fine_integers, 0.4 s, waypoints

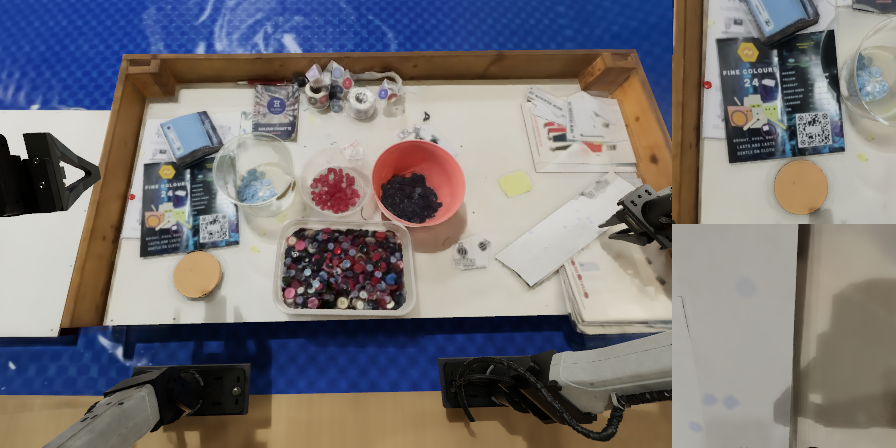R 273 -539 49, -1 1 -100, -85 -52 0, 23. L 277 327 317, 46 -2 -89, 2 -100 3, 94. Camera 130 20 606, 28 -2 -96, -2 -100 1
27279,-53850,4856,-27359,15326,160,2278,27698,32705,31715,30279,456,7398,9400

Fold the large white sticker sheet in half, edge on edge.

33074,-50601,15628,-28010,15757,-2199,2396,27698,32702,31719,30277,455,7400,9400
